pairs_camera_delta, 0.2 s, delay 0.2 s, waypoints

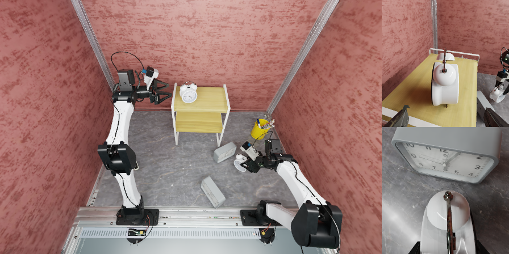R 299 194 846, -44 22 87, 73 -47 49, 46. L -111 -177 735, 96 -13 24, 26 73 -63, 75. Camera 881, 2 -64 -77

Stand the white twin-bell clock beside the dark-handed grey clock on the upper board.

R: position x=+33 y=-35 z=+16 rotation rx=+7.7 ry=-4.1 rz=-2.1 grip=-46 | L: rotation rx=+0.2 ry=-0.2 rz=-0.1 grip=+1
